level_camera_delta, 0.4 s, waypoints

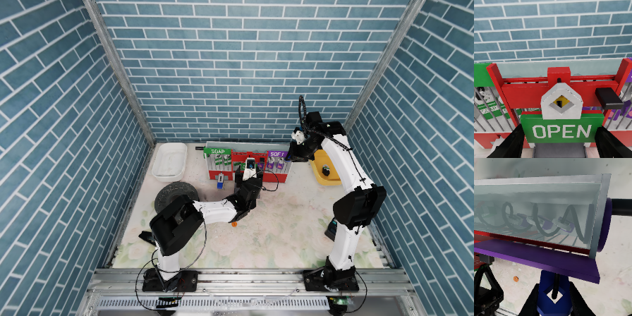R 237 653 545, -32 91 26, 95 32 5, 27. L 58 691 523, 5 13 99, 100 2 -6, 71. Camera 893, 1 77 64, 100 -1 0

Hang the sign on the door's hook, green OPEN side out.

R499505510502500501473 L500499511500500500459
